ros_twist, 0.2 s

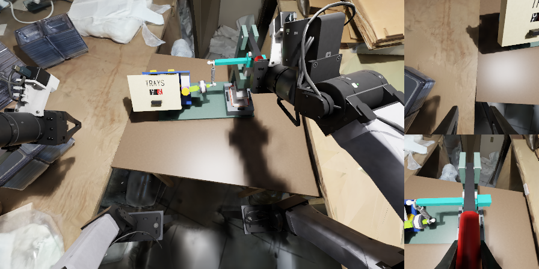R 348 -165 270, 80 0 -60, 1 -100 0, 24. L 241 317 226, 52 -7 -85, -14 -99 0, 38. Camera 32 10 599, 41 -4 -91, -6 -100 1

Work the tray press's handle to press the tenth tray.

right_twist: {linear: {x: 0.015, y: 0.001, z: 0.109}, angular: {x: 0.00, y: 0.50, z: -0.01}}
right_gripper: {position: 0.000}
left_twist: {linear: {x: 0.000, y: 0.000, z: 0.000}, angular: {x: 0.00, y: 0.00, z: 0.00}}
left_gripper: {position: 0.038}
